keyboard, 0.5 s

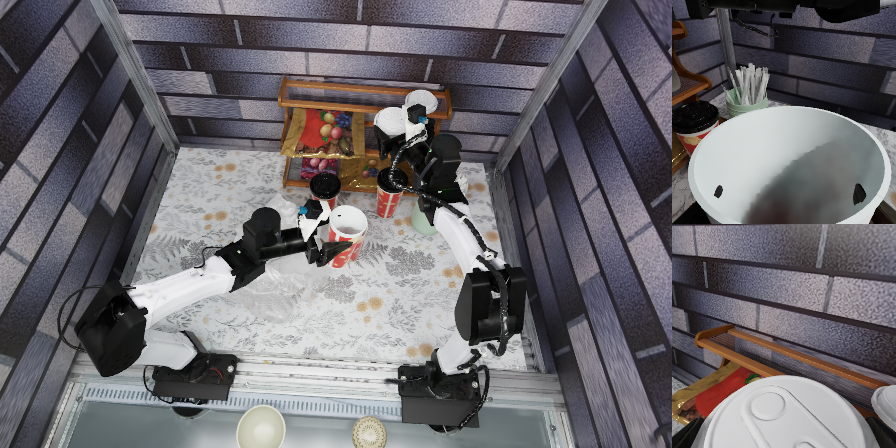R 154 614 664, -44 -3 90, 89 -9 44, 90. L 26 717 426, 94 13 32, 33 -5 -94, 78. Camera 1002, 2 85 53, 100 -2 0

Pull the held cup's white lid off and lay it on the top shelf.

R> d6 f8 w68 k4 e13 j1 x3 L> d14 r27 w36 i3 q1 l3 x2
